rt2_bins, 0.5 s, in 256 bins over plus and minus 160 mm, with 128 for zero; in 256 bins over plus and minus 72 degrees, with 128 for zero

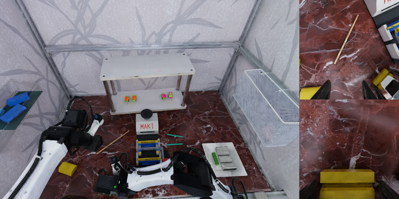R 135 143 21, 45 16 -88, 37 -93 2, 88. L 253 247 185, 41 -20 -89, -42 -91 1, 46. Camera -116 22 828, 70 -4 -72, -6 -100 0

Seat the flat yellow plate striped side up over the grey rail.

0 131 129 123 128 128 128 0 128 128 128 128 128 128 122
